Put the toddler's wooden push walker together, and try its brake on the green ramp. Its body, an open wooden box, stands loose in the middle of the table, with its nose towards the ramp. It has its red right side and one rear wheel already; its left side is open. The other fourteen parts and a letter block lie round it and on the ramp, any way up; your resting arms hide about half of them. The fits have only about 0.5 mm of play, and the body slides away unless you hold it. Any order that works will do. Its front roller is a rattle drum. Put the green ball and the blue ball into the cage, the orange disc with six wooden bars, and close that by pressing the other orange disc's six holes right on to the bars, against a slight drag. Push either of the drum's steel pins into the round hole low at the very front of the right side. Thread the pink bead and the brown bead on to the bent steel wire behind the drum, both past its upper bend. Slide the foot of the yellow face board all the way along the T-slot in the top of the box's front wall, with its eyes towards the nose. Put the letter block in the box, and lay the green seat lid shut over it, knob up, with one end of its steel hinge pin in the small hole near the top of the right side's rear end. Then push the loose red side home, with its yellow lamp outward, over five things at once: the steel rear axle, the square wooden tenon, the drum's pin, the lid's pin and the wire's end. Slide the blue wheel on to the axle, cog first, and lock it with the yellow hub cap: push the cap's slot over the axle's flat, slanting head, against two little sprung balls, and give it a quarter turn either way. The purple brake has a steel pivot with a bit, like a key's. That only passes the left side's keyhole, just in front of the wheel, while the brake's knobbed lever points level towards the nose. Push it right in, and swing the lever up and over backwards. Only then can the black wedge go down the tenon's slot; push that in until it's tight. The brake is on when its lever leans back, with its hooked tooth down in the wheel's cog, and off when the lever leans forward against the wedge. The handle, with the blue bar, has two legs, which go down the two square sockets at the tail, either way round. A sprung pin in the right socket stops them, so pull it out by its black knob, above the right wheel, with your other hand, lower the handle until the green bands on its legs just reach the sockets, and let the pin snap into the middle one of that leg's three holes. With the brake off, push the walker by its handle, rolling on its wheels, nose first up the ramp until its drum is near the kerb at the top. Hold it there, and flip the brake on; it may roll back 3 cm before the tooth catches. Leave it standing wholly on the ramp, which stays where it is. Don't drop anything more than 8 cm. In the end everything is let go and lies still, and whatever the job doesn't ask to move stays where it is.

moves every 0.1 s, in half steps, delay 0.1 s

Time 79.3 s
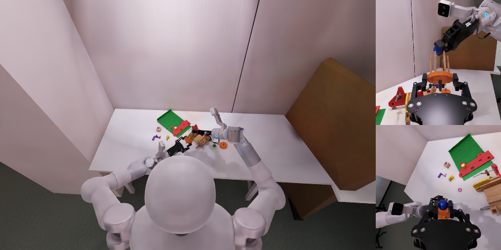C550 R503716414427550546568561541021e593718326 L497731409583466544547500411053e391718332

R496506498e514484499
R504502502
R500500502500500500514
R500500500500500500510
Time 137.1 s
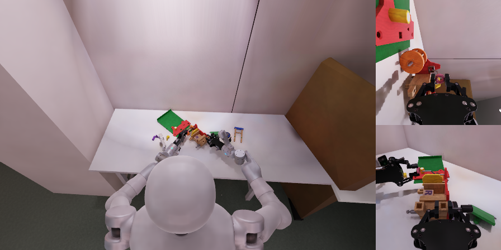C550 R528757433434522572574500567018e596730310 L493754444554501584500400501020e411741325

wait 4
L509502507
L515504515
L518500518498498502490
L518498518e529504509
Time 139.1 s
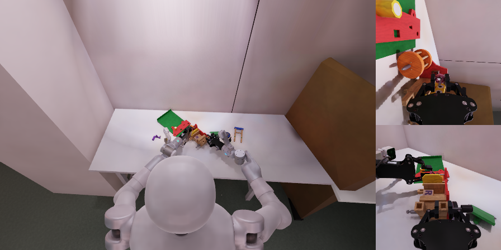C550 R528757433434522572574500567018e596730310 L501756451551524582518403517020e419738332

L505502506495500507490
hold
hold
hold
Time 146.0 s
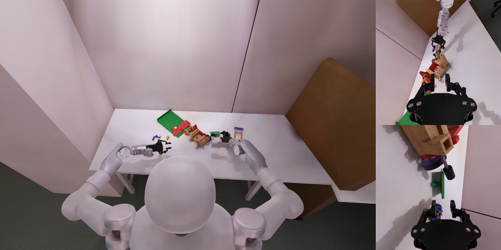C550 R553764442470555578497418557031e603714317 L469737404596513524508570429022e376714315

R488510517
R491506515
R491506515
R491506513
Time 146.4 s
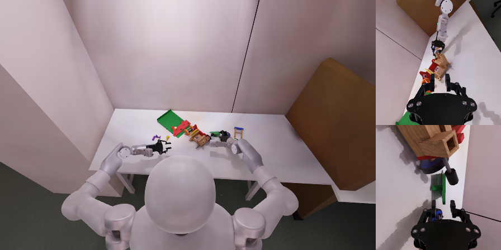C550 R552767446471555578496417556031e599716321 L469737404596513524508570429022e376714315

R491506513
R493504511
R491504511
R491504513
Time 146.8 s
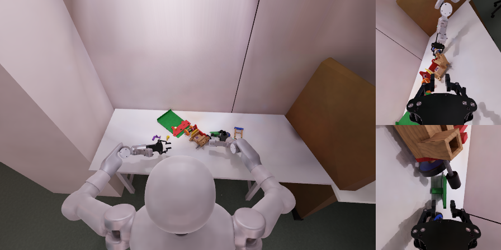C550 R551769448470555578496417556031e597717322 L469737404596513524508570429022e376714315

R493502509
R494498505
R496496502
R496496502502500502470
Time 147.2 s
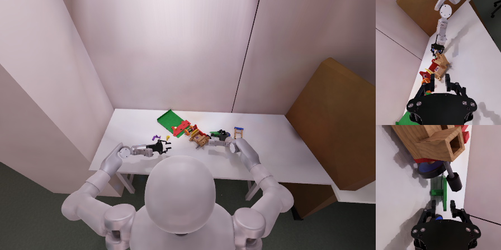C550 R550769449470555578496417556031e596717323 L469737404596513524508570429022e376714315

R496496502502500502470
R496500500500500500482
R498500500500500500495
hold
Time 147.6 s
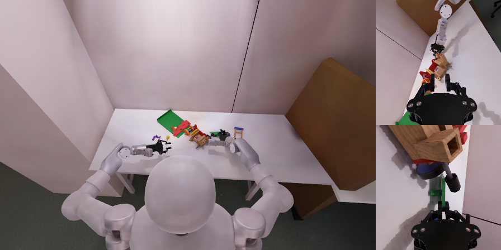C550 R550769450470554579497417556006e596717324 L469737404596513524508570429022e376714316

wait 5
R500474500 L529504507
R500450502 L558508514
R505454506 L547502511
R510456503 L541502512
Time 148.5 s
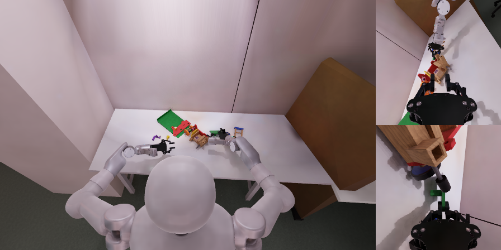C550 R550764449470554579497417556006e597715323 L476738405596514524508569428022e379716318

R514450497498498500496 L548506519
R505432487 L539502510
R493430475500498502496 L513498505
R485432465498498502496 L496500504
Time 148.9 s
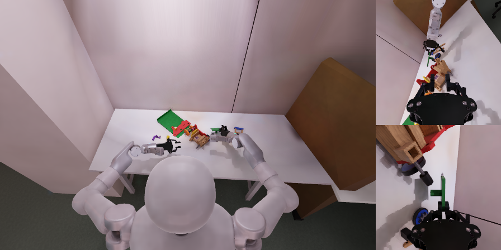C550 R549753446468555577496418557006e601712322 L483739407596513524508569428022e382719322

R494456480 L496500504
R490456481500498500496 L498500504
R485448469496498500496
R481432466
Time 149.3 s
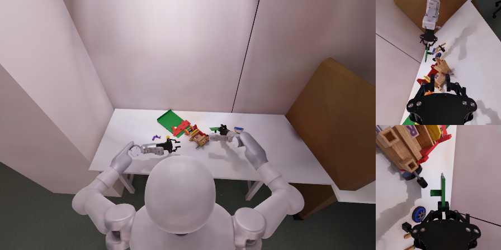C550 R547745441468556576496419559006e604709320 L483739407596513524508570429022e382719322

R490454479500498502496
R488458477
R483450468498498500496
R474436462498496502496
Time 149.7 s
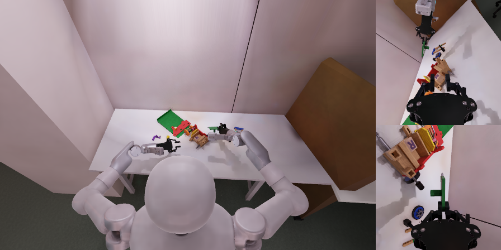C550 R543736436466557575496420560006e606706318 L483739407596513524508570429022e382719322

R486458479
R484462477500498500496
R475456466496498500495
R466442461498496502495
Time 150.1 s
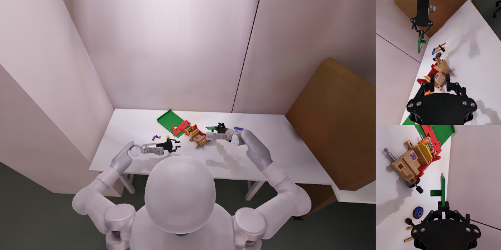C550 R539727429464559573495421561006e607703317 L483739407596513524508570429022e382719322

R482460478
R477468474498496502495
R466468463494496503495
R454458456496496502495
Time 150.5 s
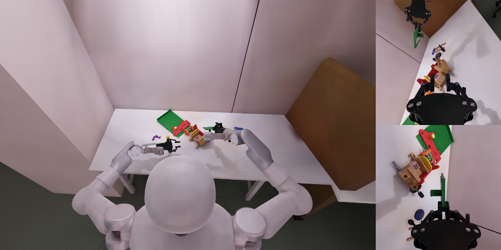C550 R533720423461560570495423563006e608701317 L483739407596513524508570429022e382719322

R469470473e495502509
R461486474498494502495e491508511
R449500467494494503495
R436502458492492503495
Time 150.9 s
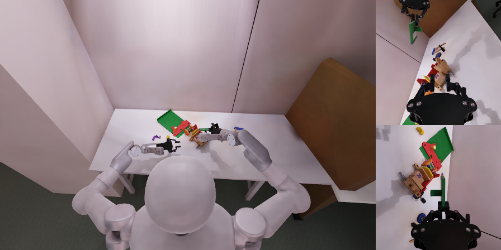C550 R525716416459561568494424565006e607701319 L483739407596513524508570429022e382719322

R439518468494492503495
R442536478494494503495
R444550481492494503495
R465530487496496502495
